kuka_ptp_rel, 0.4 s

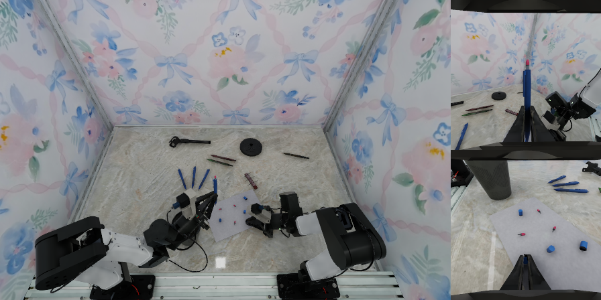R joints 11 89 17 16 -52 -49, 215 -125 22, 18 84 -51, 98 -21 -1, 8. L joints -62 83 15 82 -16 -7, 215 9 239, 69 -68 24, -72 -66 19, 9. Camera -126 -18 888, 63 -1 -78, -1 -100 1

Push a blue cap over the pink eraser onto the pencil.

R: PTP_REL {A1 -0.09, A2 -4.95, A3 1.42, A4 -6.54, A5 0.01, A6 0.21}
R: GRIP(0.0)
L: GRIP(0.0)
